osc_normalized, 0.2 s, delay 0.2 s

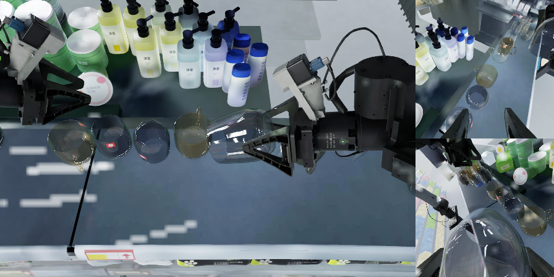R 247 -88 278, 18 92 -35, 82 -34 -46, 86. L 324 200 284, 32 -81 -49, -88 -45 18, 43. Camera -6 -1 709, 49 -2 -87, -1 -100 2

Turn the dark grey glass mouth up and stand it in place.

[-0.024, -0.011, 0.098, 0.224, 0.043, -0.034, -0.49, -0.082, -0.130, 0.097, -0.221, 0.017, 0.008, 0.06]
